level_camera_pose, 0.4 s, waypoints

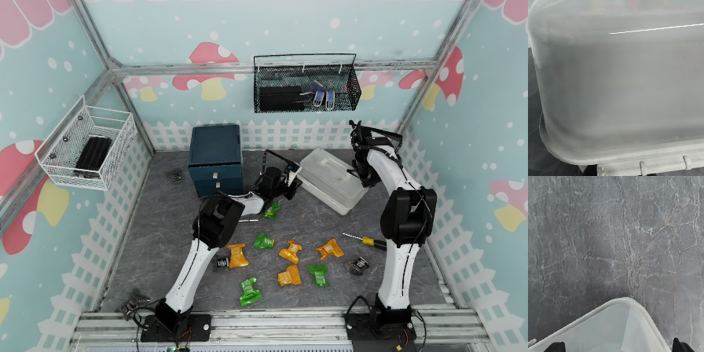R 396 751 595, 40 89 23, 25 13 -96, 60. L 142 833 640, 74 34 58, 62 -1 -79, 22. Camera 883, 0 78 63, 100 0 0
R599688399540589523525513404060 L536708410574534558562499421022

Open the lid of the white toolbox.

R600687399540589521526512404092 L534707408574533558562500421061
